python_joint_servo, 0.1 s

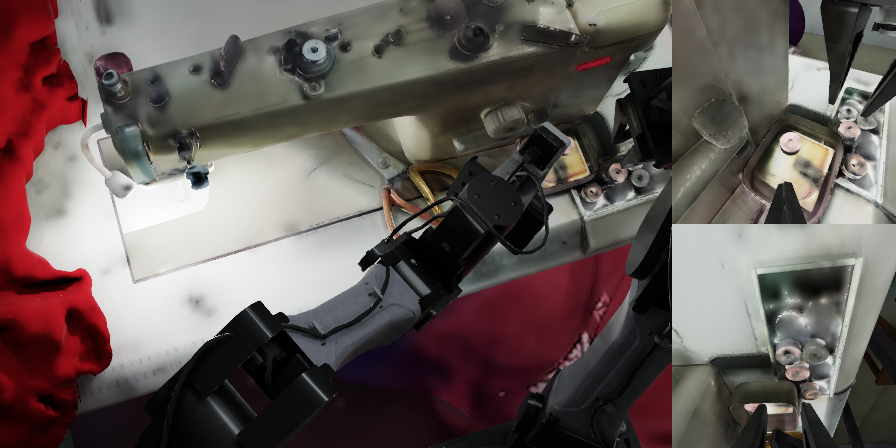R joints -42 114 84 -68 -9 52, 273 -450 51, 2 21 -98, -100 7 -1, 26. L joints -66 143 97 23 -5 -3, 287 -350 34, 45 -79 -41, -87 -49 0, 0. Camera 19 -36 989, 27 -9 -96, -30 -95 0
right.servo_j([-0.726, 1.982, 1.471, -1.180, -0.161, 0.903])
right.gripper.move(0.026)
left.servo_j([-1.148, 2.504, 1.692, 0.400, -0.090, -0.048])
left.gripper.move(0.000)

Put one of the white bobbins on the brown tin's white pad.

right.servo_j([-0.748, 1.981, 1.439, -1.176, -0.172, 0.896])
right.gripper.move(0.025)
left.servo_j([-1.148, 2.477, 1.705, 0.426, -0.091, -0.049])
